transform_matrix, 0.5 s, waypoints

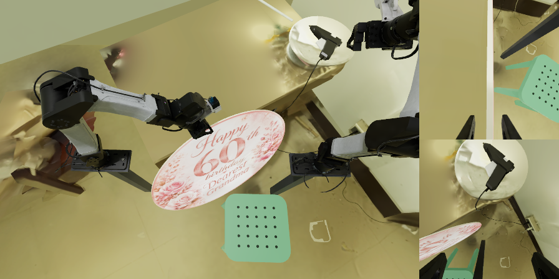R 275 -442 314, 48 0 -88, 3 -100 2, 95. L 124 8 33, 11 -57 -82, -84 -50 23, 30. Camera -224 -14 839, 35 2 -94, 2 -100 -1
right matrix: 0.877 0.026 0.480 0.275 0.030 -1.000 -0.002 -0.442 0.480 0.016 -0.877 0.314; gripper: 0.095
left matrix: 0.535 -0.837 0.113 0.124 -0.658 -0.496 -0.566 0.008 0.530 0.228 -0.816 0.033; gripper: 0.030

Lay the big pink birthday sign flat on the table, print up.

left matrix: 0.521 -0.842 0.143 0.106 -0.654 -0.501 -0.567 -0.019 0.549 0.202 -0.811 0.014; gripper: 0.020
